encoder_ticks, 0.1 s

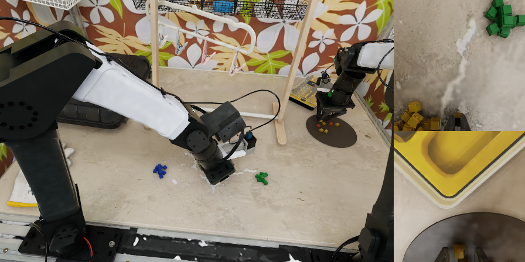R joints -6 131 106 -57 -2 -14, 471 -352 19, 13 2 -99, 14 -99 0, 24. L joints -57 98 52 -17 1 3, 201 -14 20, 22 -38 -90, -87 -49 0, 7. Camera -162 38 539, 70 4 -71, 9 -100 3
1976,3540,3252,1402,2028,1887,24,1397,3167,2634,1858,2063,2084,7

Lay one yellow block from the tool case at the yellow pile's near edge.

1977,3540,3251,1403,2028,1887,24,1399,3171,2629,1869,2063,2083,3
